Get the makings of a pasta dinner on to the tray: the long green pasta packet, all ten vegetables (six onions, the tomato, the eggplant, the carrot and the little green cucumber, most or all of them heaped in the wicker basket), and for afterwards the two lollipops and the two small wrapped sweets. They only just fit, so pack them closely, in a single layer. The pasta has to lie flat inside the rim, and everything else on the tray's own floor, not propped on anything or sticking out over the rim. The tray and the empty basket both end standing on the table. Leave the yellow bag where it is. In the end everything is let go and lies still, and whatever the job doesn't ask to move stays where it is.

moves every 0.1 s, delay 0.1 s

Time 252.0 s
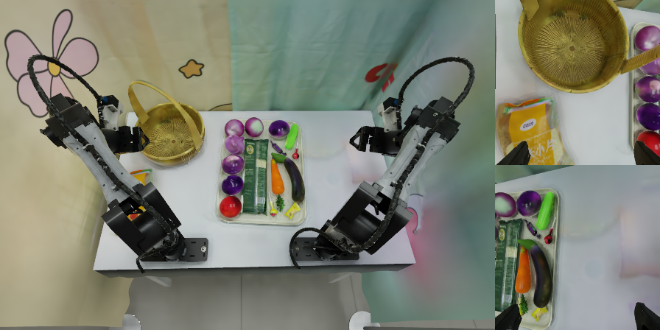C560 R588664365475583550596528501093 L426664364523584550597474499084

hold
hold
hold
hold
hold
hold
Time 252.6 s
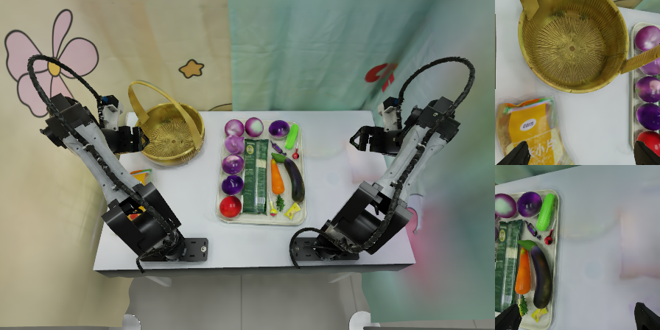C560 R588664366475582551596528502093 L426664364523584550597474499084

hold
hold
hold
hold
hold
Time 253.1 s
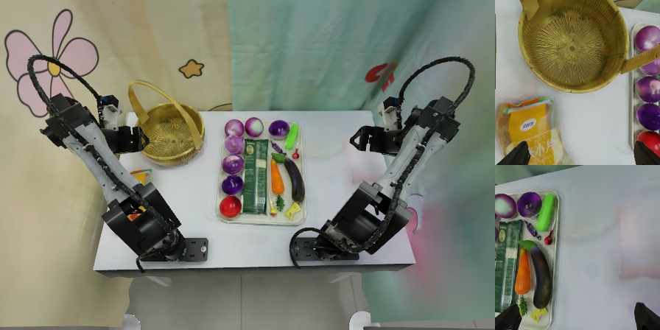C560 R588664366475582551596528502093 L426664364523584550597474499084

hold
hold
hold
hold
hold
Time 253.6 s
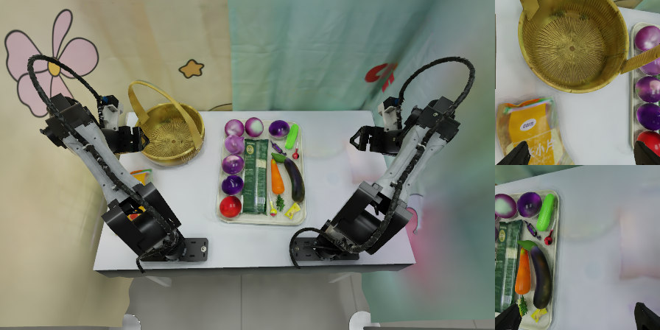C560 R588664366475582551596528502093 L426664364523584550597474499084

done
